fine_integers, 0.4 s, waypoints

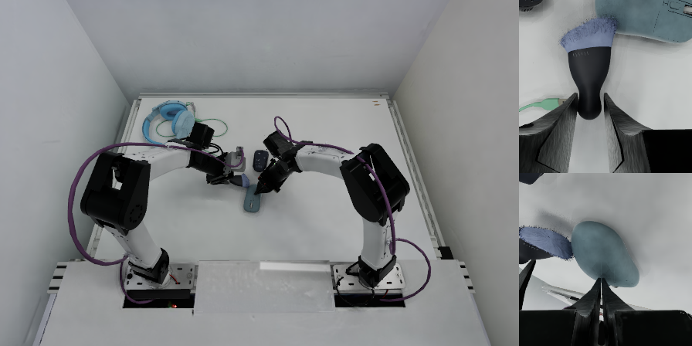R 273 18 47, 4 45 -89, -57 -72 -39, 0. L 318 122 52, 7 -64 -76, -100 0 -9, 25. Camera -110 13 856, 49 0 -87, 0 -100 0
27317,1837,4667,-25571,8187,1392,0,31780,12249,5157,18142,-18720,7567,2519

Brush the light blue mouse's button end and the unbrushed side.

26347,179,2386,-26561,8586,1442,0,28731,12452,4648,16998,-19205,6067,0
